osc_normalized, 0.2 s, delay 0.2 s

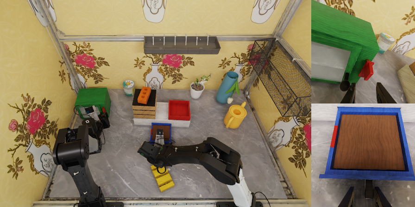R 298 43 20, 68 -2 -73, -4 -100 -1, 30. L 466 362 92, 97 -4 -25, 5 -94 34, 29. Camera -130 61 894, 65 0 -76, 0 -100 0

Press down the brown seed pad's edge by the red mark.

[-0.031, -0.006, 0.068, 0.045, 0.006, 0.001, 0.31, -0.035, -0.123, 0.008, 0.045, 0.072, -0.050, 0.49]
